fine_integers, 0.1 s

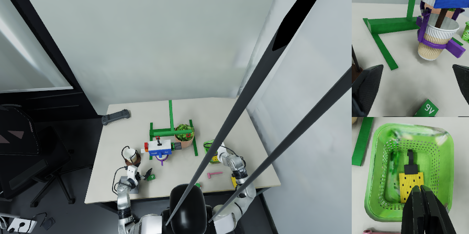R 366 -237 106, 62 -2 -78, 17 -97 16, 0. L 305 208 114, 80 -54 -26, -51 -84 19, 82. Camera -59 41 1023, 62 -3 -78, -6 -100 -1
36603,-23709,10554,28552,3356,9974,0,30518,20850,11404,21359,-4304,15398,8220

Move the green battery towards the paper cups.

36387,-23630,10980,28621,3330,10007,0,29013,20050,9830,23002,-2719,15911,8220
